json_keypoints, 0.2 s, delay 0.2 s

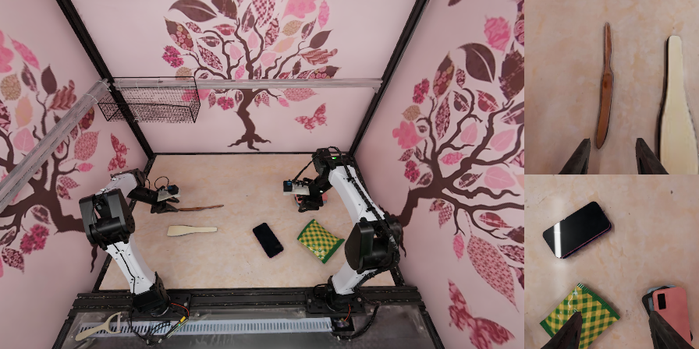R 302 -203 184, 4 40 -92, 100 -4 3, 60. L 369 323 70, 11 -62 -78, -99 -12 -4, 40. Camera -130 -45 877, 64 -2 -77, -2 -100 0
{"right": {"points": [297.1, -250.8, 294.1, 261.9, -201.6, 183.1, 341.4, -204.5, 185.1]}, "left": {"points": [356.1, 398.0, 163.5, 339.5, 319.8, 69.2, 398.6, 326.9, 71.7]}}

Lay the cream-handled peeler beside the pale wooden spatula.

{"right": {"points": [285.5, -251.7, 299.1, 244.5, -201.7, 190.3, 324.6, -199.8, 190.5]}, "left": {"points": [214.9, 444.4, 220.9, 226.6, 378.8, 116.6, 268.3, 422.3, 111.5]}}
